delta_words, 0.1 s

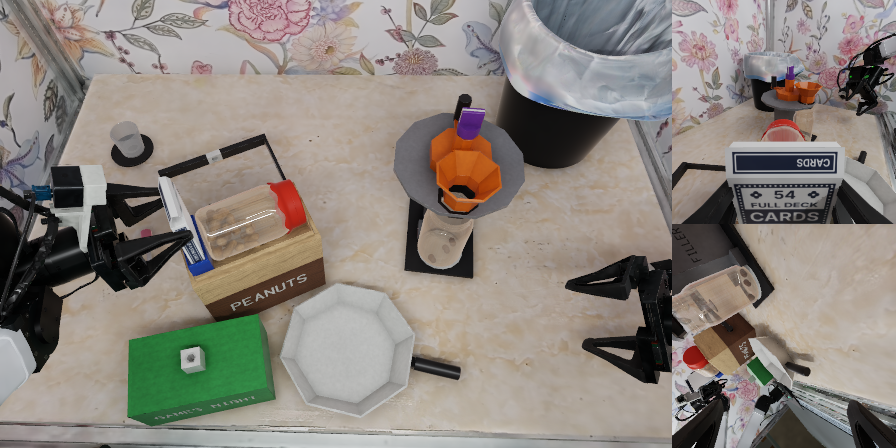R 306 589 206, -73 62 29, 35 70 -62, 92. L -200 467 287, 91 2 42, 42 -3 -91, 64. Camera 710, -2 86 51, 100 2 0

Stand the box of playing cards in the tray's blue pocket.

R right 0 tipaway 0 open 1 L right 0 tipaway 0 close 7
